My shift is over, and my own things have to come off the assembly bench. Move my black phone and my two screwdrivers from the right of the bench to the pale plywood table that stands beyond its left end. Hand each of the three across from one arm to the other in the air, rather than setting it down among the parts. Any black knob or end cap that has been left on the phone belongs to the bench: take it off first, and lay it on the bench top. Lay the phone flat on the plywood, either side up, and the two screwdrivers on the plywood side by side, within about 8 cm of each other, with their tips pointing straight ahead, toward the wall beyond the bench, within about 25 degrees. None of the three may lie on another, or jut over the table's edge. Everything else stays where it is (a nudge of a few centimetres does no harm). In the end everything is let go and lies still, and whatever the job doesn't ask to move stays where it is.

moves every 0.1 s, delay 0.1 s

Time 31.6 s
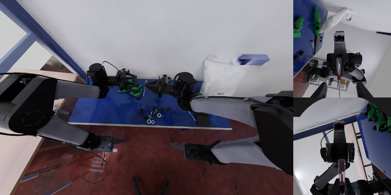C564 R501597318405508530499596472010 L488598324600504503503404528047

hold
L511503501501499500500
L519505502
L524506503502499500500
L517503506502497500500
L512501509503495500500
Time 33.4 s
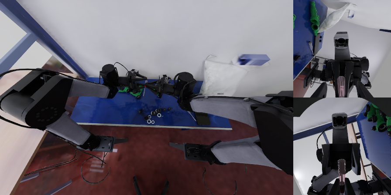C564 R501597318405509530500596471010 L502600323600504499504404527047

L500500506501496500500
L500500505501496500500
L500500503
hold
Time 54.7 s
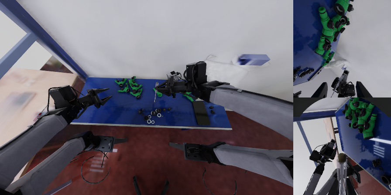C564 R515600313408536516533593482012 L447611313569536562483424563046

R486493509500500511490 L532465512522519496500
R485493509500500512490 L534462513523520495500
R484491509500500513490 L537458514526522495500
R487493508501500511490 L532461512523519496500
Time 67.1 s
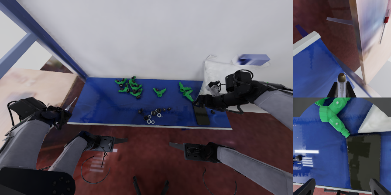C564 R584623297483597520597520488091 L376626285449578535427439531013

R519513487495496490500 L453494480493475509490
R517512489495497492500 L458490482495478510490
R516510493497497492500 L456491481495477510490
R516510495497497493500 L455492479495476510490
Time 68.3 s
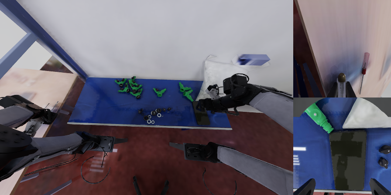C564 R591628294496599514600505494091 L348630277438578502422438512013

R507505495498498497500 L483496493499496505490
R507506495498498497500 L484498494499497504490
R507506496498498497500 L485499494499497504490
R507506496498499497500 L484499494499497504490
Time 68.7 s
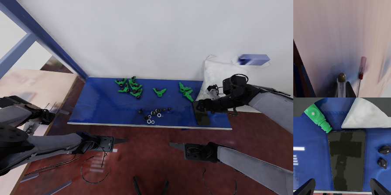C564 R592629294497599514600504495091 L344631276437578501423437512013

R506505496498499497500 L487498494500497504490
R506504495498499498500 L489496495500497504490
R505503495498499498500 L491495495500497504490
R504503495498499498500 L492496495500497503490
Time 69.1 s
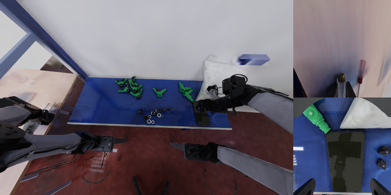C564 R592630294498599514600502495091 L342632276436577500423437512013

R505503495498499498500 L493496495500497503490
R504503496 L493496495500497503490
R503502497 L495496496500497503490
R502501498 L496497496500498502490
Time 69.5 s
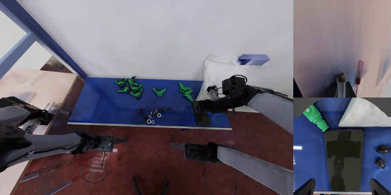C564 R593631293500599512600501496091 L341631276436576500424436511013

L497498497
L498499497
L499499498
hold
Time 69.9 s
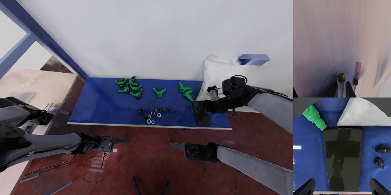C564 R593631293500599512600500496091 L340631275435576500425435510013

hold
hold
hold
hold
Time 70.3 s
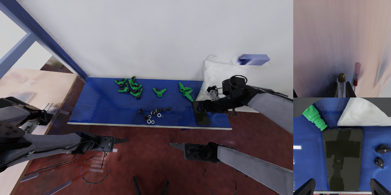C564 R593631293500599512600500496091 L340630275434575499425435510013

R500510504 L501504500
R501518507 L501506500
R501521509500499500500 L501508500
R502518511 L502509499
R502513513503499499500 L503509499
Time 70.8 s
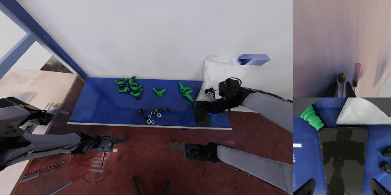C564 R593636292499600509600501496091 L339631275434575499425434510013

R502509512503499499500 L504509498
R501508510503499500500 L505509498
R501507508 L506509497
R500506506 L506509497
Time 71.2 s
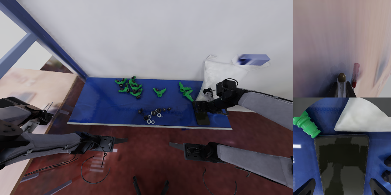C564 R594640295500600510600501497091 L338631276433574500426433510013

R500506505 L507509497
R500507505 L507509497
R500506505 L507509496
R499506504 L506507497
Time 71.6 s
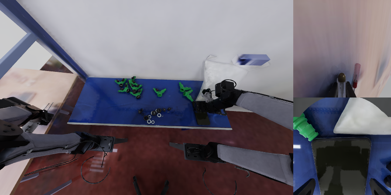C564 R594642295500599510600501497091 L339632276433574500426434510013

R499504505 L504505498
R499503504 L504505498
R499502504 L504505498
R499501503 L505505498
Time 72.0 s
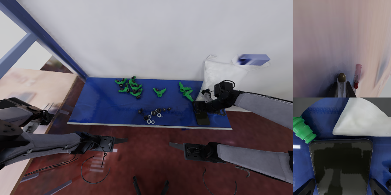C564 R594643295500599511600501497091 L339632276433574500426433510013

R499500503 L505505498
R499500502 L505504498
R499500502 L505504498
R499500502 L505504498
R499500502 L505504498
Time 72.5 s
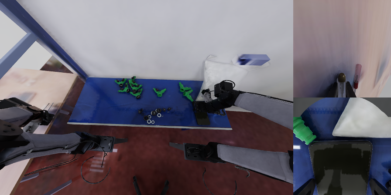C564 R594644296500599511600501497091 L339632276433574500426433510013

L504504499
L504504499
L503503499
L503503499
R499500501500500500460 L503502499
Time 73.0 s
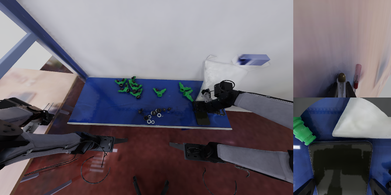C564 R594644296500599511600500497091 L339632276433574500426433509013

R500500501500500500460 L503500499
R500499501500500500460 L503496499499500498520
R500500501500500500460 L503493499499500498520
R500500501500500500460 L517487500500502498516
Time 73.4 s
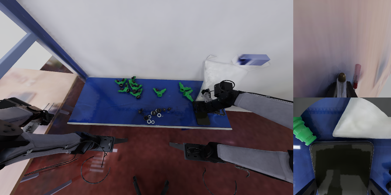C564 R594644296500599511600501497081 L338631276432573500427432509023

L533485501500504497500
L533484502500505498500
R500498498 L534479510504510501500
R500497495 L531475516507513504500
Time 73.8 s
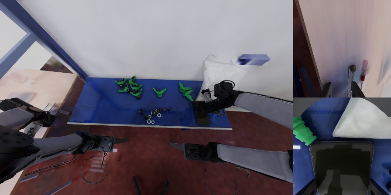C564 R594644296500599511600501497081 L348630273436577499424436512031

R500496493 L529474519509515505500
R498486489 L529472524511518506500
R496476485501501501490 L531473527511521506500
R496472485 L529476527510520505500
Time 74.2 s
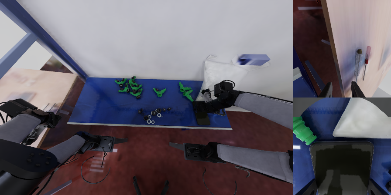C564 R594643296500599512600501497081 L359626275435576511426434516031

R491465484503503505490 L530475528511521505500
R486462485503504508490 L533476529512523505500
R486464488504504509490 L529478526510520505500
R480461494506505512490 L531477528511522505540
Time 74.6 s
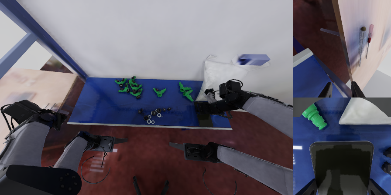C564 R592635292497599514600503497081 L370623279437573528431431523031

R475459497507507515490 L533476529511524505540
R477465499507507513490 L528479525510521505540
R470464502508507516490 L531477526511522506522
R464465504508506518490 L534476528512524505511
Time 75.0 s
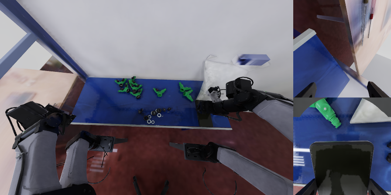C564 R587627291489597519599513493081 L380620284442569544437428529086

R468469505507505516490 L528478525510520505500
R463467509509504517490 L530476525511522505500
R460467511510505519490 L534474527513524506500
R466470510509504516490 L528477523511520505500
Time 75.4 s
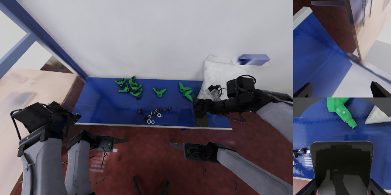C564 R579622291477595523596526490081 L389618288450565557443425535091

R464469513510504518490 L532476524512522505500
R461468517510505520490 L535474526513523505500
R467470517510503517490 L529474523513520505500
R464468520512504519490 L532473524514521505500
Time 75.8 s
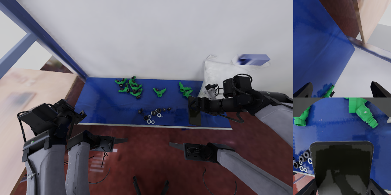C564 R570618292466590526592538488081 L399616293462561570451423540091

R462467522513504521490 L534472524515523505500
R467469519512503518490 L529472522514520505500
R464470519511503519490 L532469523516521505500
R461472518510503521490 L535466526518523505500
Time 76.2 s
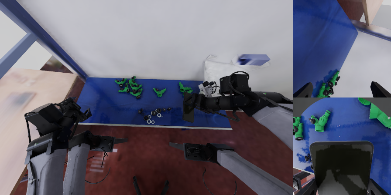C564 R562614296456584532586550488081 L407616297475558577457421545091

R454471520511502524490 L544463529521528505500
R452471520511502526490 L545459531523529505500
R453470521510502527490 L546455532525529505500
R453468522510502527490 L547453532526529504500
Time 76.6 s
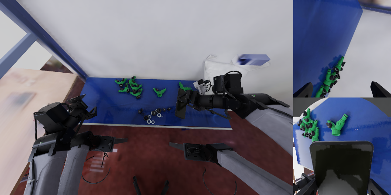C564 R551612300444574537576564488081 L419616301494554584467419549091

R453468523510502527490 L549453532526529503500
R453470523509501527490 L549454531525529502500
R465472518508501522490 L537455525523522502500
R466470518509500522490 L538452524525522502500
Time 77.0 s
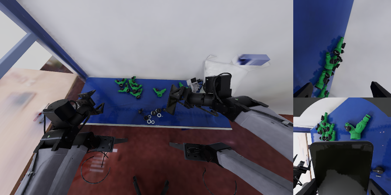C564 R539610305432562541563577487081 L431615307516547587479416549091

R464467518510500522490 L542450525527524501500
R468470515509499519490 L538454522525521501500
R467469514509498520490 L541453522525522500500
R467467516510499521490 L545448522528524500500
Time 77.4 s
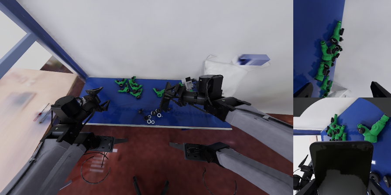C564 R532608309426552543552584487081 L440614312530541586486413547091

R471469513510498519490 L540449520527521500500
R469468512509498519490 L542449519528522499500
R468465513510498521490 L546446520530524498500
R471466511510498519490 L542446517529522498500
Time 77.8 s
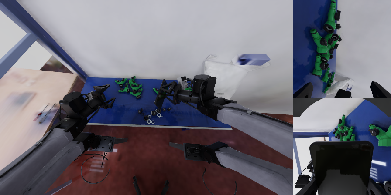C564 R525608313421543545541590487081 L450613316545536582492410544091

R471466511510498519490 L545447517529523497500
R470463512511498520490 L548440518531524496500
R475464510511498517490 L541438516531520496500
R481464508511498515490 L533436515530516496500
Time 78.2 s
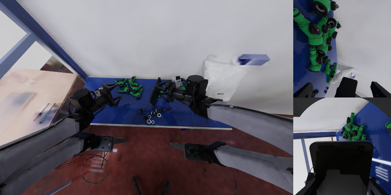C564 R517607316417534544531594487081 L460615319559533574498409542091

R480461510512499516490 L537433515532518495500
R473462512512499519490 L546439517531522495500
R473464511511499518490 L545444515528521496500
R477460512511500517490 L543443511529520495500
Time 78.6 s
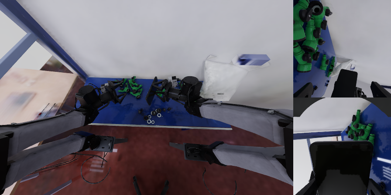C564 R512608317414527543523596486081 L469613322569526568501406534091

R482453514513501517490 L540442508530519495500
R483452514514501516490 L539447506528518495500
R484453513514500515490 L534450504526517495500
R486454511514500513490 L530451503525515495500
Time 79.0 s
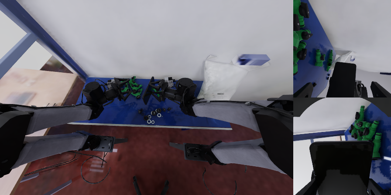C564 R508609319413522544517597485081 L477610324577520561504404527091

R489455509513500512490 L523453503523512495500
R489457508513500512490 L522455501522511495500
R488459508512500511490 L521457500521510495500
R487460509512500511490 L523459500521511495500
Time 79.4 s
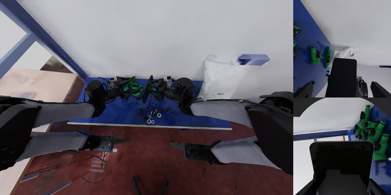C564 R506607320412517544513598487081 L481608324582516556504402521091

R488459509512500512490 L522459500520511495500
R488458509512500512490 L522459500520511495500
R489459508512501512490 L520458499520510495500
R491459507512501511490 L518459500520509495500
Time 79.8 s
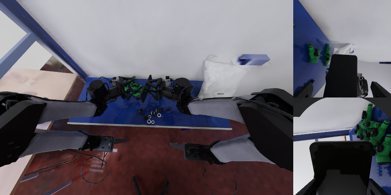C564 R504607321411515544510599487081 L484608324584514552504402519091

R493459506512500510490 L515461500519508495500
R494460506512500509490 L513462501518507496500
R494460506512500509490 L513462501518506496500
R494461505512500509490 L513462501518506496500
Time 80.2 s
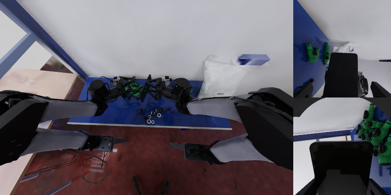C564 R503606322411513544509599487081 L485607324585513551504402518091

R495464504511500508490 L510465501516505496500
R497472502509500506490 L506474499513504496500
R499481500507501504490 L503483499508502497500
R500486500505501503490 L501490499505501498500
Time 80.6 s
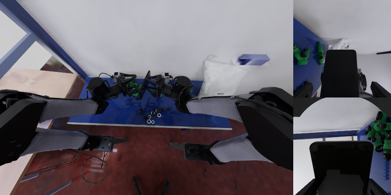C564 R501600323411506544503600494081 L488600324588504547502400506091

R500490499503500502490 L500495500
R501494500
R501496500
R501497500
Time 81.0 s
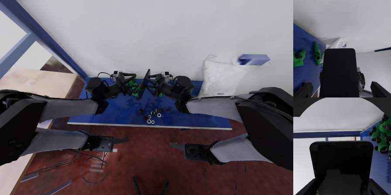C564 R501598323411503545501600497081 L488598324588501547501400502091

R501497499
R501497499
R501498500
hold
hold
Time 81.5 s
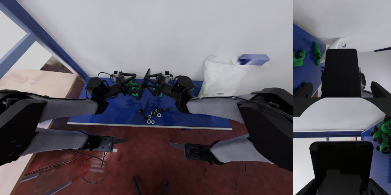C564 R501597323411502545501600498081 L488598324588501547501400502091

hold
R501502500
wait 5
L508502495500502499500
L514502491501505498500
L518502489502506498500
L516501490502505498500
L513498492502503498500
